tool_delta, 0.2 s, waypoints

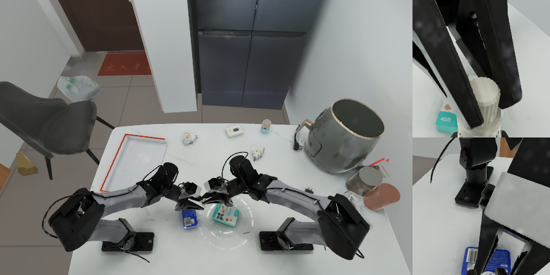R -25 806 279, -90 35 -26, -27 2 96, 16. L -40 858 279, 89 36 -27, -26 -9 -96, 26. Camera 980, -2 82 57, 100 3 0

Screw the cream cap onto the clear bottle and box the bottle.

R500509495481498507484 L509486498523503500474
